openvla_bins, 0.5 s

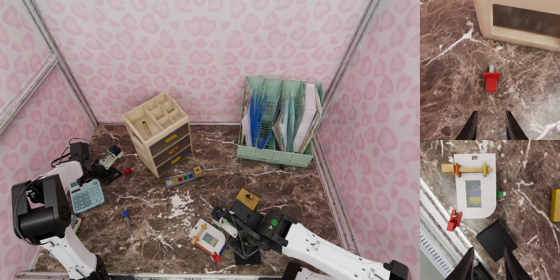R 82 313 739, -25 46 85, 58 -64 51, 40. L -397 138 986, 32 16 93, 81 46 -36, 34. Camera 912, -1 -63 -77

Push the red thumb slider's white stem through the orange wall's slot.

128 128 128 128 128 128 106 129 129 129 128 128 128 88
